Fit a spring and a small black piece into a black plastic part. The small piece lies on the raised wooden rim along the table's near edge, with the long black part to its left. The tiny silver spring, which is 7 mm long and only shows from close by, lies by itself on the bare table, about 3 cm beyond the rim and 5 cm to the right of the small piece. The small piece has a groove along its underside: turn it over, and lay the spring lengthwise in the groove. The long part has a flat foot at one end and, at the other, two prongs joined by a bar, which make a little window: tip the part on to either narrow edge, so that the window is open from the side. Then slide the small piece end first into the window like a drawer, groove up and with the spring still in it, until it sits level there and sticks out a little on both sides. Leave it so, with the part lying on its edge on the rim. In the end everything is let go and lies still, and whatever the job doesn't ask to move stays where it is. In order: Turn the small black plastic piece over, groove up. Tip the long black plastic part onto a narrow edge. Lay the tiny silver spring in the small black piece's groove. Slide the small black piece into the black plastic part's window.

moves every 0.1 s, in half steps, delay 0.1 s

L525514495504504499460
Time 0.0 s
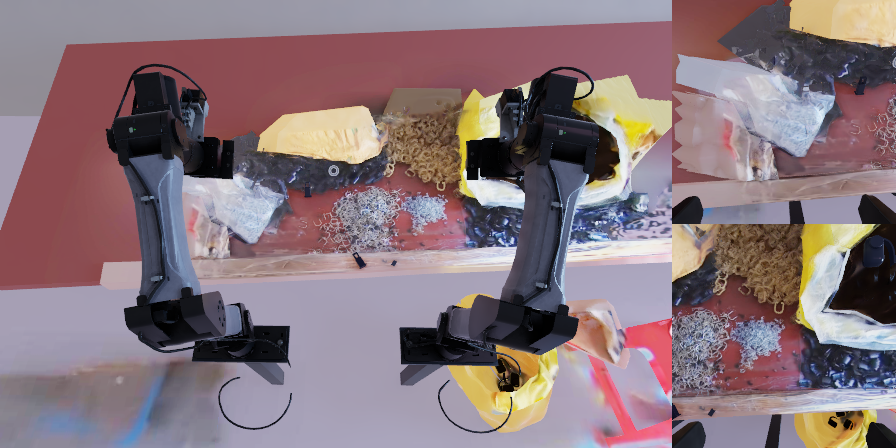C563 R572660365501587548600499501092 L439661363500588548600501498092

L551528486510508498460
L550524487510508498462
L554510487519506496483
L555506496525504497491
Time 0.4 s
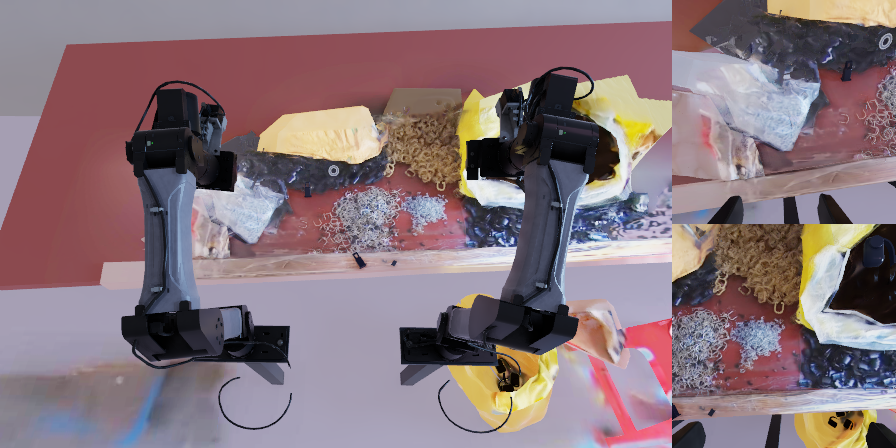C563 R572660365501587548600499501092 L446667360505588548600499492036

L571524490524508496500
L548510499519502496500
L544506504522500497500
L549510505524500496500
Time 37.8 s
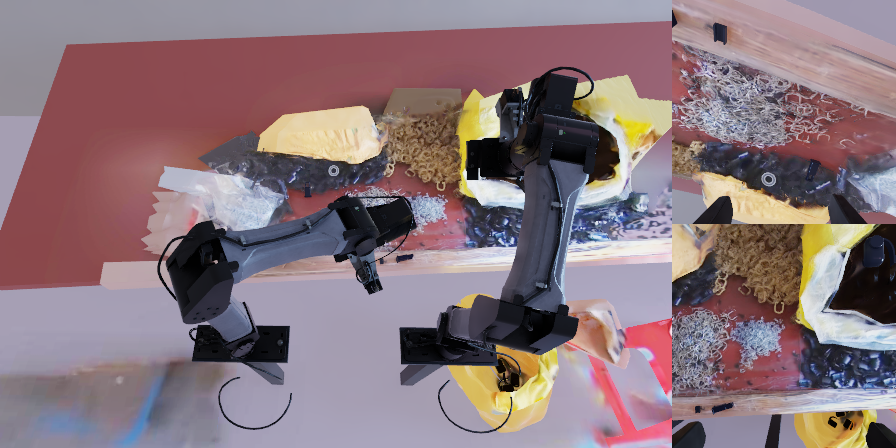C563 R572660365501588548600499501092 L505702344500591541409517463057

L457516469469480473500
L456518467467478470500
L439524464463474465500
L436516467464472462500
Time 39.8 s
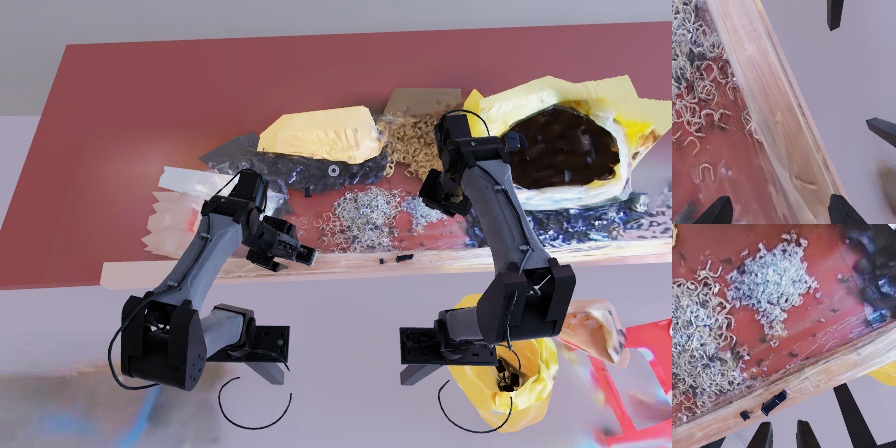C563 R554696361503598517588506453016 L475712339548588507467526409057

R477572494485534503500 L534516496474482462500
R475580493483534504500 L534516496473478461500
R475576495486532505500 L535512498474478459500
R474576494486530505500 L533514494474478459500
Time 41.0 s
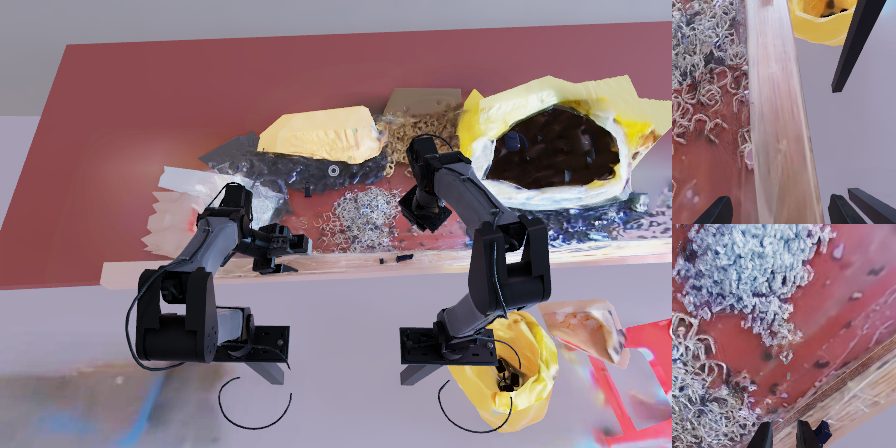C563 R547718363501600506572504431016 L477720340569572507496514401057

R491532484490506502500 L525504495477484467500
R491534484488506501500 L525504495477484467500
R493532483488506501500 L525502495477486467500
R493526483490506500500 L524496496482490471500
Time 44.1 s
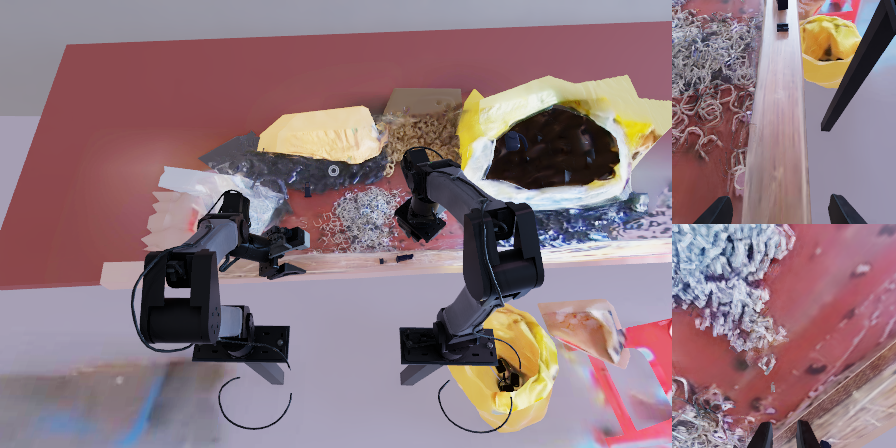C563 R546728358501600496569496428016 L480721339580560506506502400057

R494516519508502502500
R495518518508502502500
R494516516508502502500
R496514515508500502500
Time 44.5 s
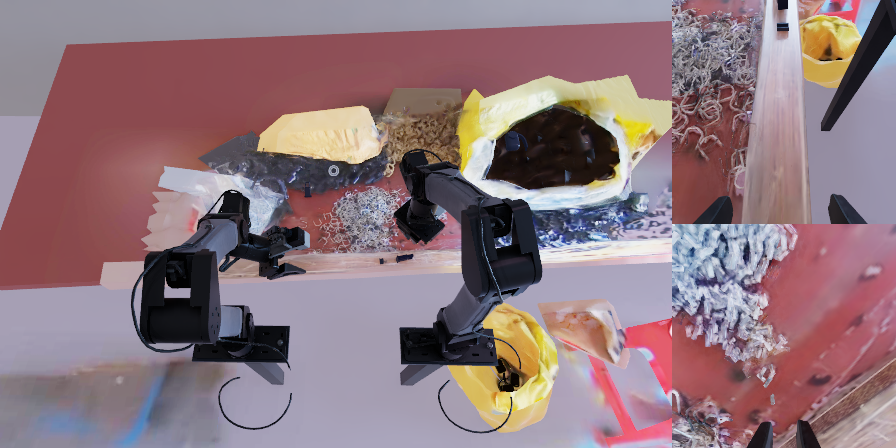C563 R546731358501600496569496428016 L480722339580560506506502400057

R494512516511500502500
R494510516511500502500
R493508515508500502500
R493504517508500502500
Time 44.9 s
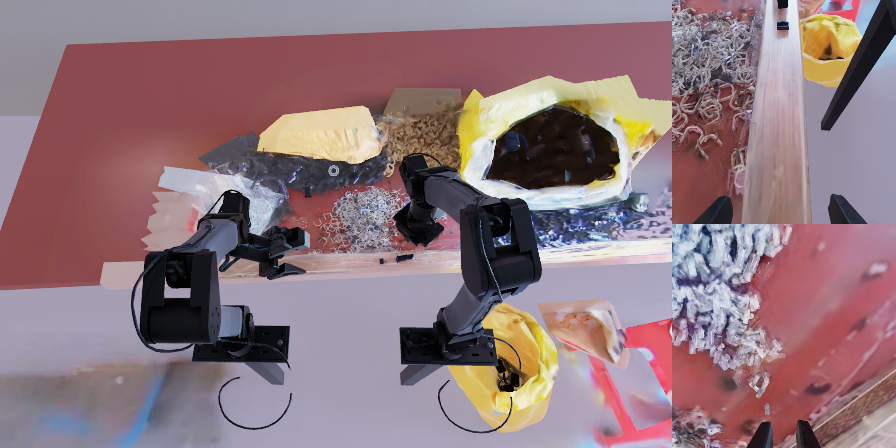C563 R546732358501600496569496428016 L480722339580560506506502400057

R494502519508500502500
R494502519508500502500
R495502518508500502500
R495500518508502502500
R496500515508500502500
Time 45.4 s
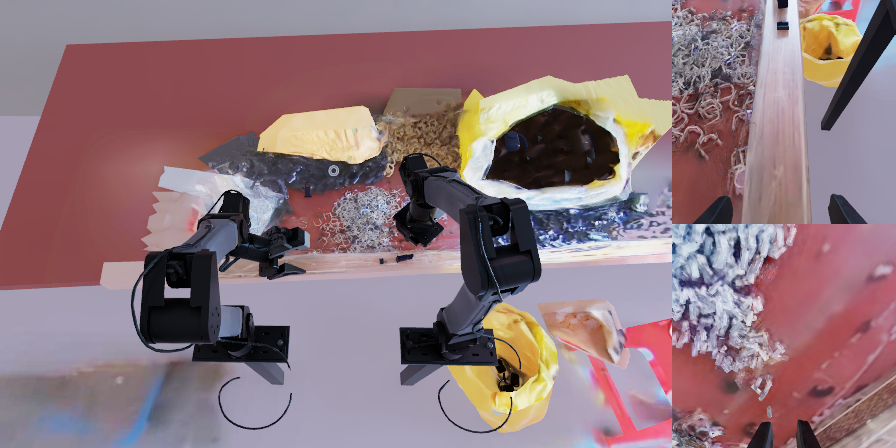C563 R546732359501600498569498428016 L480722339580560506506502400057

R495500511506500501500
R497500507
hold
hold
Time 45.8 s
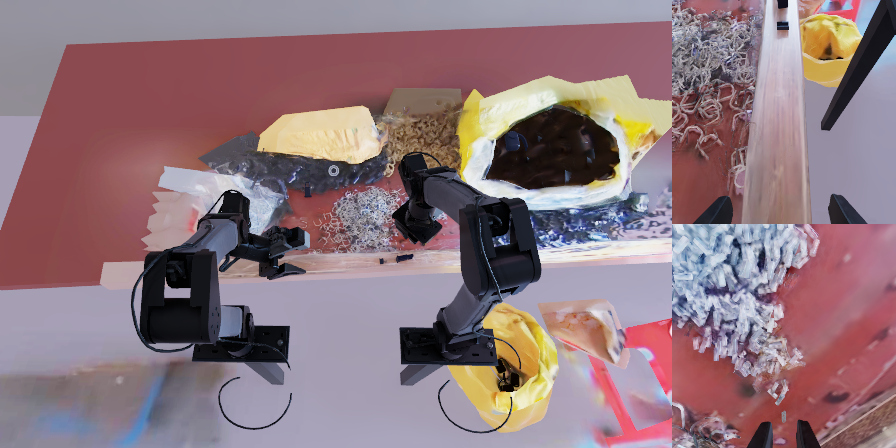C563 R545732360500600500569500428016 L480722339580560506506502400057

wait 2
R502502499
R502504499500496500500
R502508499
R502510499
R501510502
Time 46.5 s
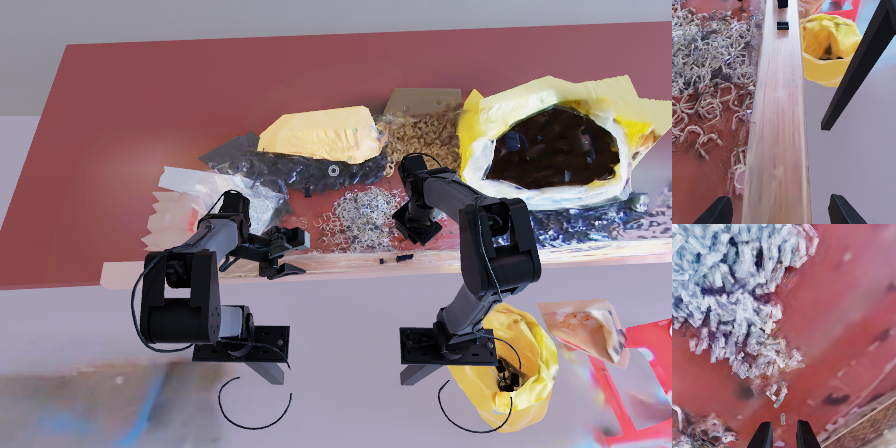C563 R545733360500600500569500428016 L480722339580560506506502400057

R501508502
R501506502
R501504502
hold
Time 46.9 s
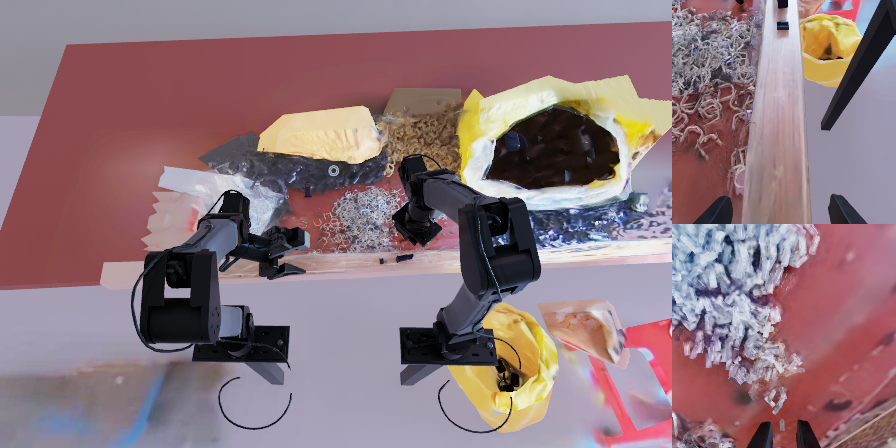C563 R545734360500600500569500428016 L480722339580560506506502400057

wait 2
R501502502499498498495
R501502502500498500495
R501502502500498500495
R499502503500498500495
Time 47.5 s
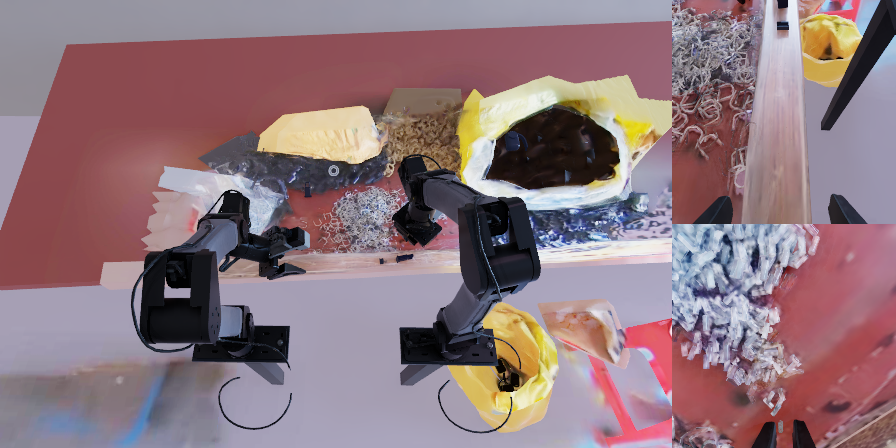C563 R546734360501600500570499428010 L480722339580560506506502400057

R499502503500500500495
R498502504501500502495
R496502505
R496502508
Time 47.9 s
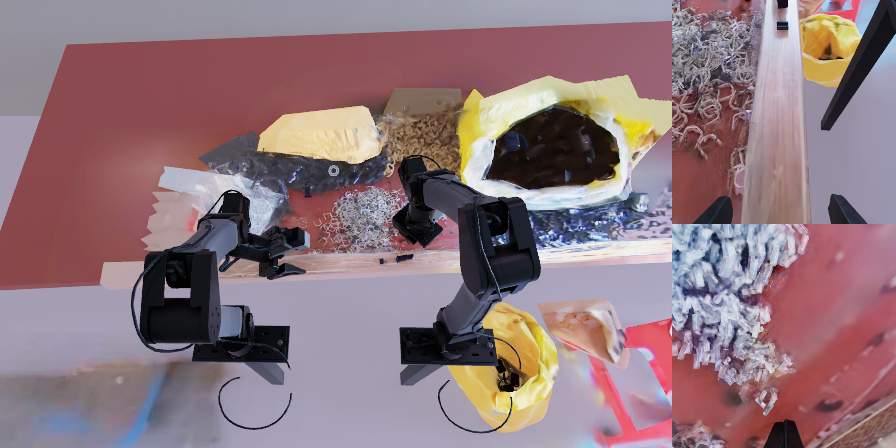C563 R546734359502600499570498429001 L480722339580560506506501400057

R496502508
R496502505
R496502505501500502507
R496502505
R498500504
R498500504
R498500504
R498502504
R496500505
R496500505
R498500504
R498500504
R498502504
R496500505
R496500505
R498492504
R498484504
R498470504
R499458506
R501444504
R503434498499498498500
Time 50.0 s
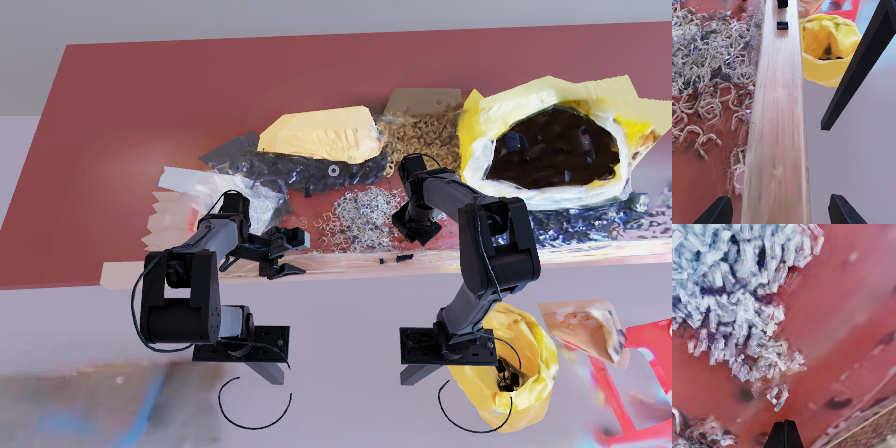C563 R545732361500600501570501429002 L480722339580560506506501400057

R496432481498486497500
R489430471498476497500
R482442459498462497500
R474454455498454497500
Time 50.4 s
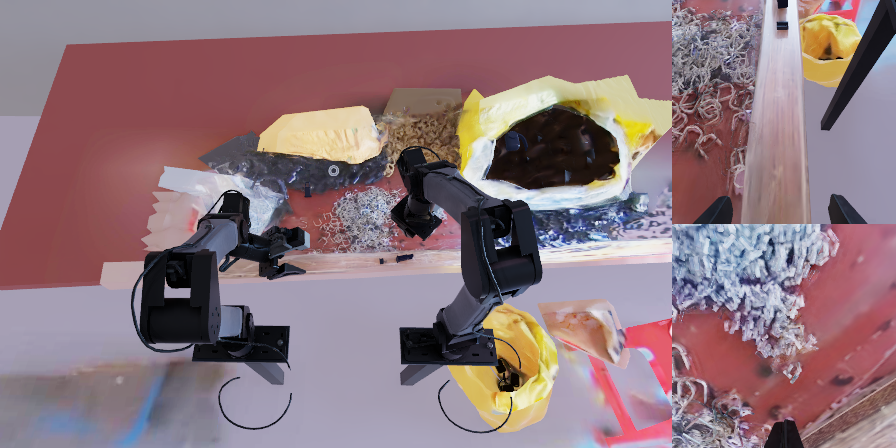C563 R543727360500600501576501435002 L480722339580560506506501400057

R473464453498450497500
R474470452498448497500
R475474449498448497500
R477480445498446497500
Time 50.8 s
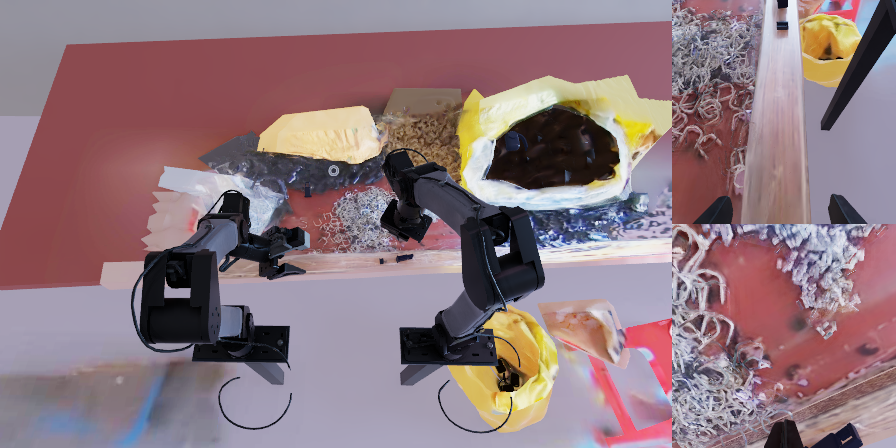C563 R535725356499600502591502459002 L480722339580560506506501400057

R477482443498446497500
R478482444498448497500
R490480458498462497500
R494482463498466497500
